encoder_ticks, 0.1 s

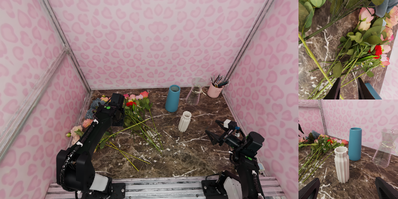R joints -31 43 15 12 -68 -15, 251 -273 205, 78 61 -9, 62 -79 0, 91. L joints -14 85 72 -52 -8 -100, 342 239 170, 43 4 -90, 90 -5 43, 28. Camera -96 71 876, 63 -1 -77, -3 -100 -1
1695,2536,2223,2182,1270,1877,91,1888,3020,2868,1454,1956,911,28

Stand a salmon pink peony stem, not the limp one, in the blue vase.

1695,2536,2223,2182,1270,1877,92,1959,3021,2849,1344,2040,886,28
